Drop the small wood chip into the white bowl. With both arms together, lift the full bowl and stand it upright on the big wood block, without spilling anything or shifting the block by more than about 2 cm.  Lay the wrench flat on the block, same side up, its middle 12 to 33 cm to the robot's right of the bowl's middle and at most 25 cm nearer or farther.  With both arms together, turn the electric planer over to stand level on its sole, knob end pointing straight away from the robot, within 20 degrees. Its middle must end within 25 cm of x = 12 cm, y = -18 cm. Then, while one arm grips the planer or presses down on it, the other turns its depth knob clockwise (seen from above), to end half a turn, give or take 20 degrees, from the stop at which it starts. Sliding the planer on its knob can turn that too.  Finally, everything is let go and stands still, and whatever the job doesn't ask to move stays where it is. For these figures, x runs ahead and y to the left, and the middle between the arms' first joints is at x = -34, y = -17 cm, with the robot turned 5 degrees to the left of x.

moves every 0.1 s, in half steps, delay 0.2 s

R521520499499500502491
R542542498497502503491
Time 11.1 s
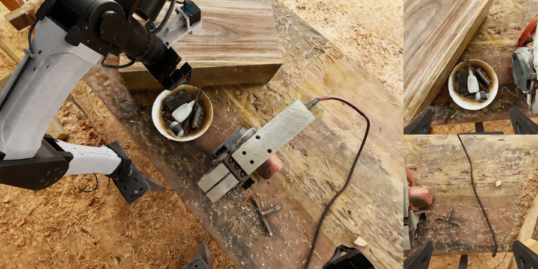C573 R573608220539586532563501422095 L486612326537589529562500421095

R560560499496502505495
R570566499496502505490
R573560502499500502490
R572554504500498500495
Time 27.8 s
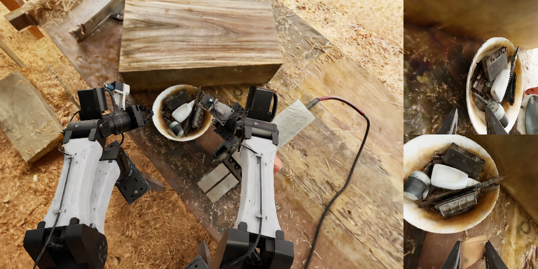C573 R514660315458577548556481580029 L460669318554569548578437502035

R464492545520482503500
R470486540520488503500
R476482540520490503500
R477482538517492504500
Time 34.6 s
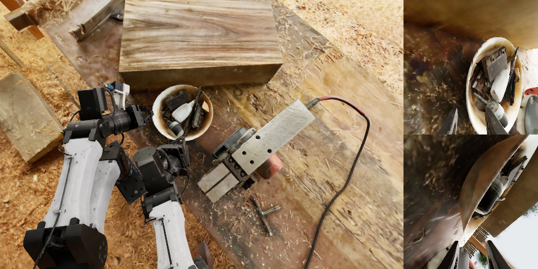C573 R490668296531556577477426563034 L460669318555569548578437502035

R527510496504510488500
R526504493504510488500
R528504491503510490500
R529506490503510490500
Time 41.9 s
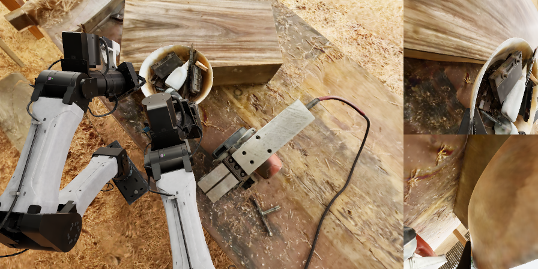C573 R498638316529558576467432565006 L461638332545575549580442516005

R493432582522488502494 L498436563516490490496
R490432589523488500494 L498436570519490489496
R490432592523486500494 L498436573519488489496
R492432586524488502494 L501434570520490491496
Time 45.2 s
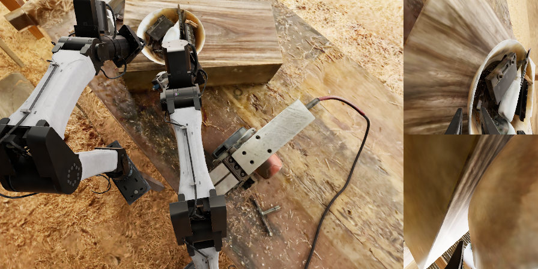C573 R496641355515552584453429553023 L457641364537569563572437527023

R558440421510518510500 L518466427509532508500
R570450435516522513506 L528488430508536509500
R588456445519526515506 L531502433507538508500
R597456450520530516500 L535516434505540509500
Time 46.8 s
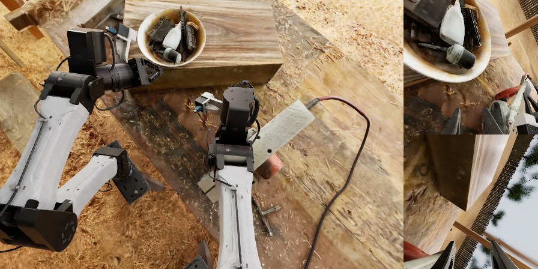C573 R534632323534543584487414549044 L473632335566557550573436476028

R562466452519518515500 L527514450508530506500
R560462454522518515506 L526512452509530508500
R559464452522518515506 L527514450511532506500
R569468445522520518500 L532514444512536507500
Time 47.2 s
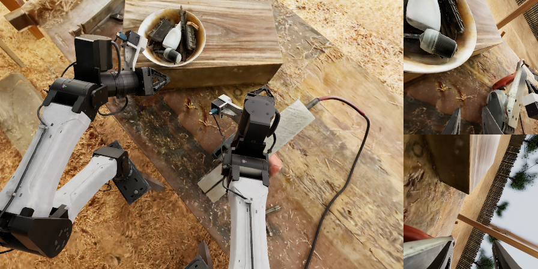C573 R545630317541540582496411545049 L478633329572555542569438464028

R559470452519518515500 L525514453511530506500
R559468452519518515500 L525510453513530506505
R557470451519518515500 L526512454513530506505
R569472443520520516500 L531512448516534505500
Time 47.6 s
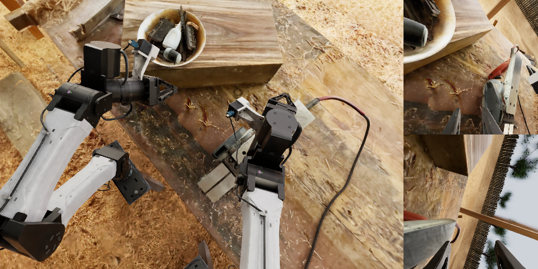C573 R556628311546537581506408539053 L483634322577554534564440451029

R558474449518518512500 L524508460515528504500
R556472450520518513508 L524508460515528504500
R554472451520516513508 L525508459517530504500
R565472445520518516500 L530510453517534504500
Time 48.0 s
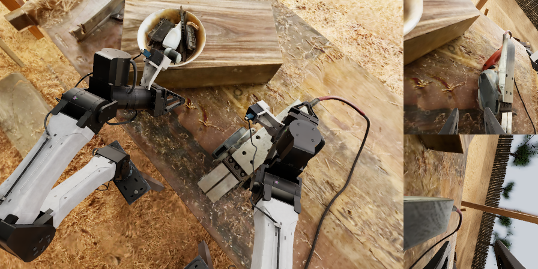C573 R566627305552535578514407533053 L488635316580554526557442441033

R554472451520516513500 L523508462516526503500
R552472452520516513500 L523508465517526504500
R552474452520516513500 L524508463519528502500
R562472445520520516500 L528510459520530503500
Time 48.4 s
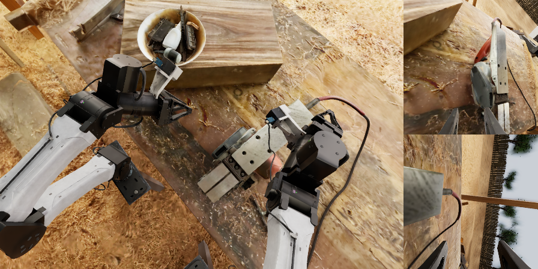C573 R578625299558534575523406525060 L494636309584552515547445431033

R553474450518518512500 L521512471517524504500
R553470453520516513500 L520512472519524505505
R555466454520516513500 L523514472519524505505
R567464449523520513500 L528516466522528505500
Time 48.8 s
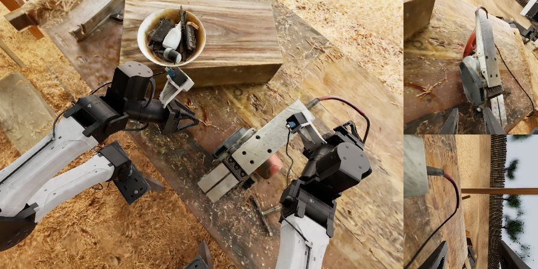C573 R589625292563533571531406517060 L499636302586551505535449422034

R554462459520518511500 L523518472519522505500
R554468461518516512500 L522518476520522503500
R557474461519516515500 L523518475520524503500
R570480454519520518500 L528518469523528503500
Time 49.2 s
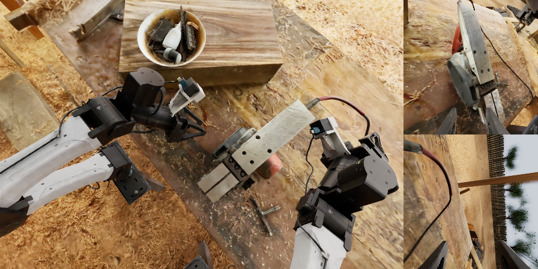C573 R598622285567532567536407508060 L503637296586551496524452415037

R558492459515516517500 L523514475520524503500
R556498463512516517500 L523514475522522502500
R556498463513516518500 L526514474522524502500
R569492455515520520500 L531516468523528500500
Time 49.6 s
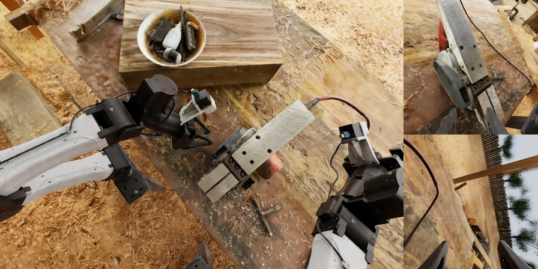C573 R610618279572529562541409495060 L509640290584552486512457410037

R555494460515516517500 L524514476520524501500
R528498474510510513500 L532510469524528499500
R505504491505504509500 L541510459527536496500
R496504499504500508500 L536506465524532496500
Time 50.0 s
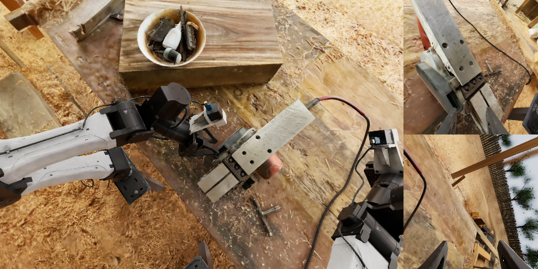C573 R620617273576530557545412486060 L513643284581554477500461408037

R496502499503500505500 L543500465526534493500
R496500499503500505500 L550494463529538490500
R496500499503500505500 L543490468526532490500
L546498462526536493500
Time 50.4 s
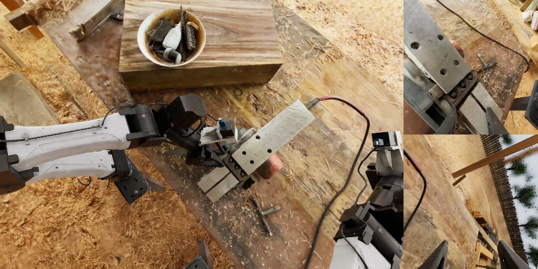C573 R620617272576531557547413485060 L519647276575557467485466407037

L547502458528538491500
L542500470523532493500
L541506461523536493505
L545508457525540492505
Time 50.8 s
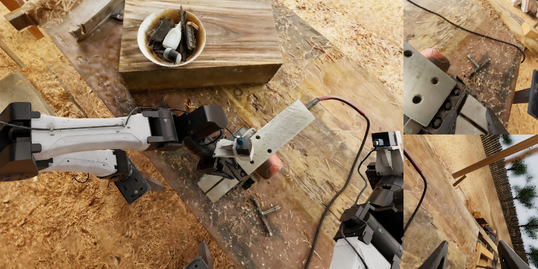C573 R620617272576531558547413485060 L526649268568559457467473410037

R498496499 L540504466522534492500
R498494499 L539510457523540493500
R500492497 L542512454523542493500
R501492498 L537510463519536495500
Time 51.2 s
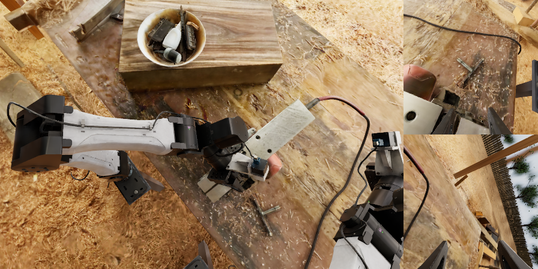C573 R620618272575532558549414484060 L533651261561562450451480415042

R501492498 L533518455520540498500
R501492498 L532524451521544499500
R501492498 L527520460518538499500
R501492498 L525524453519542502500
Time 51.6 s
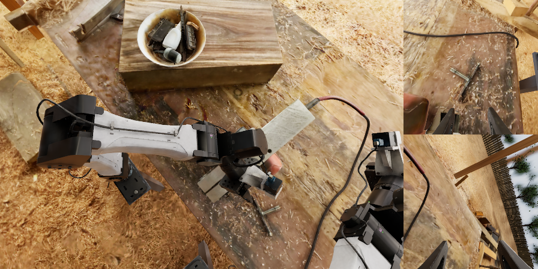C573 R620618272575532558549414484060 L540653254554564446437488423042

R501492498 L523528449519546502500
R500494497 L523522459516540503500
R500494497 L519530454517542504500
R500494497 L514534454516542505500
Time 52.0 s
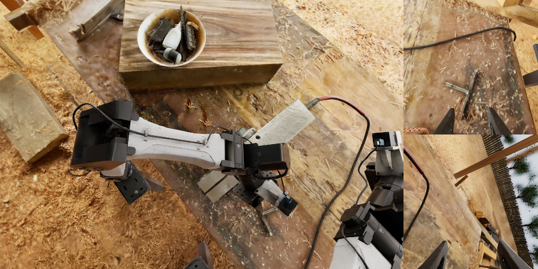C573 R620618272575532558549414484060 L547656247546568442426493433042

R500494497 L515532458515540504500
R500494497 L503542471513532506500
R500494497 L488548486509524508500
R500494497 L487546494508518506500
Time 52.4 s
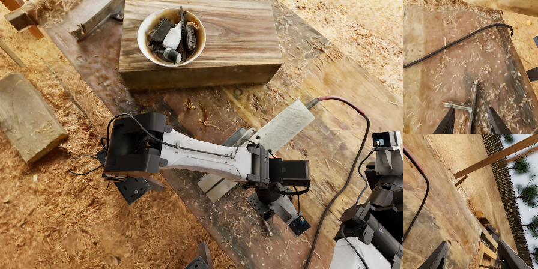C573 R620618272575532558549414484060 L555660239536571440415498447042

R500494497 L490540497506516505500
R501494498 L493534497505514504500
R500496497 L495528496504512501500
R500494497 L497524495504512501500
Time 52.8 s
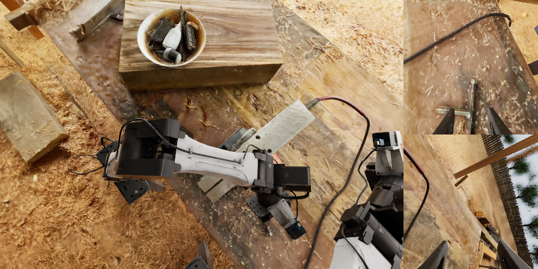C573 R620618272575532558549414484060 L554666237530574440412498453042

R500496500 L498522496504512501500
R501496498 L498524496504512501500
R500496497 L498522496504512501500
R500496497 L497516497504510501500
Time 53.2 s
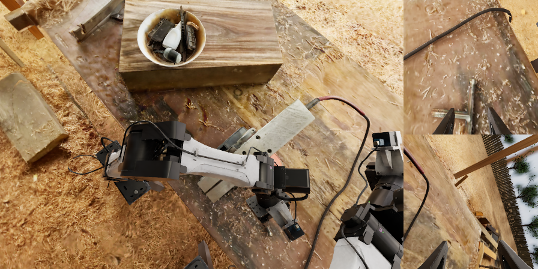C573 R620618272575532558549414484060 L554670236528575439410497456042

R501496498 L496508499503508500500
R500496497 L497506500503508500500
R500496497 L496506502502508501500
R500496497 L493506502503508503500
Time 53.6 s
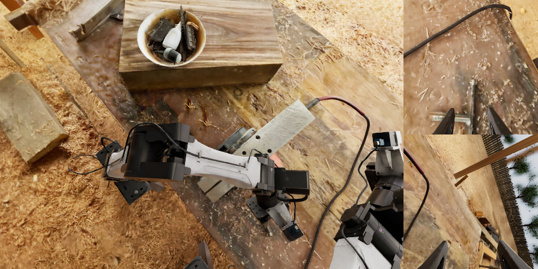C573 R620618272575532558549414484060 L555671236527575439410498457042

R501496498 L493506502503508503500
R501496498 L494506501503508503500
R500496497 L493506502503508503500
R500496497 L493508502503508503500
R501494498 L492508501503508503500
R500496500 L492508501503508503500
R500496497 L492508501503508503500
R500496500 L492508501503508503500
R500496500 L492508501503508503500
R500496497 L492508501502506504500
R500496497 L492508501502504504500
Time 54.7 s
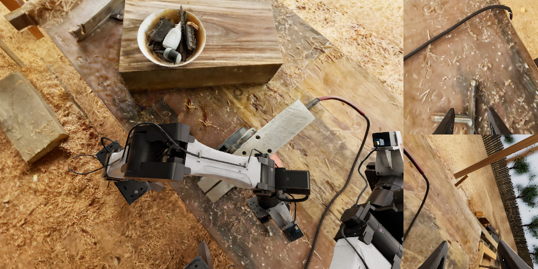C573 R620618272575532558549414484060 L555671236528575439410499457042

R501496498 L493504502
R501494498 L496502502
R501494498 L496502502
R500496497
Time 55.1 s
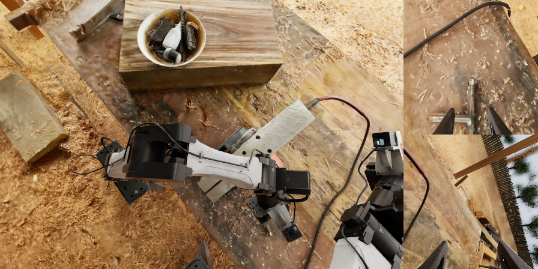C573 R620618272575532558549414484060 L555672236526575440408499460042

R498496499
R501494498
R500496497
R498496499
R500496500
R501496498
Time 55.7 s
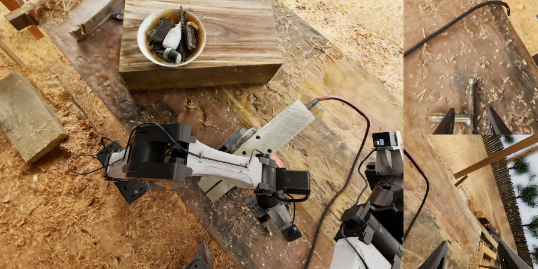C573 R620618272575532558549414484060 L554672236525576440408499460042

R501496498
R500496497
R498496499 L505516494
R500496500 L506534489499502502500
R501496498 L508532491
